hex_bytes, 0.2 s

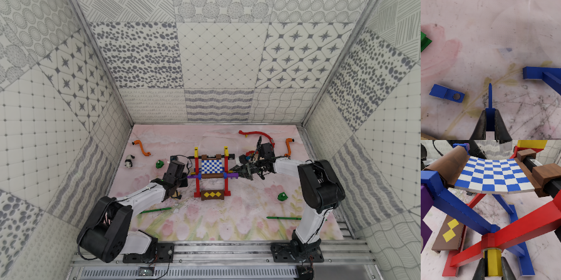R 112 783 442, -94 34 -4, -6 -5 100, 18. L -150 822 433, 5 78 62, 99 -12 6, 10. Camera 881, 0 77 64, 100 0 0

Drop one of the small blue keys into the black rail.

800800800800800800FFF8077F580C80975C716FFF
